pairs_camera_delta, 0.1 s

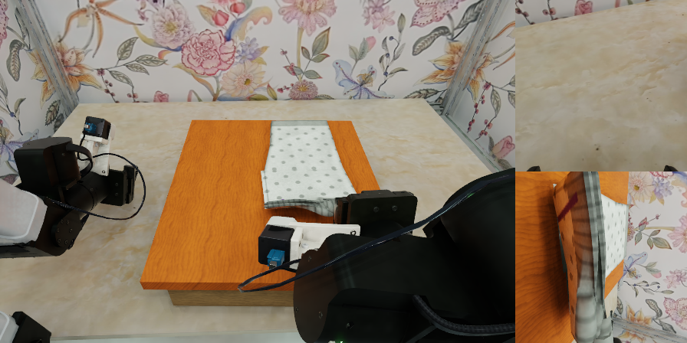R 105 46 377, -13 -30 95, 0 -95 -30, 12. L -280 -6 605, 1 -34 94, 98 17 5, 68. Camera 472, 0 -75 -66

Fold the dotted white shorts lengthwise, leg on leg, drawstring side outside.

R: position x=+1 y=+10 z=-1 rotation rx=+0.4 ry=-0.3 rz=+0.0 grip=-3 | L: rotation rx=+0.0 ry=+0.1 rz=-0.1 grip=-1
